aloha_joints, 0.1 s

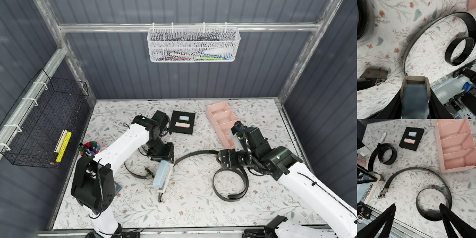R joints 33 66 62 -52 -1 23, 252 -146 203, 48 32 -81, 23 -94 -24, 87. L joints -27 102 86 -69 20 -15, 278 93 129, -10 -34 -93, -22 -91 36, 41. Camera -111 44 898, 62 0 -78, -1 -100 -1
[-0.472, 1.785, 1.499, -1.211, 0.351, -0.262, 0.44, 0.569, 1.144, 1.091, -0.902, -0.013, 0.398, 0.92]

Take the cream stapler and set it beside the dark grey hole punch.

[-0.481, 1.631, 1.305, -1.269, 0.152, 0.011, 0.00, 0.552, 1.112, 1.101, -1.035, 0.150, 0.254, 0.94]
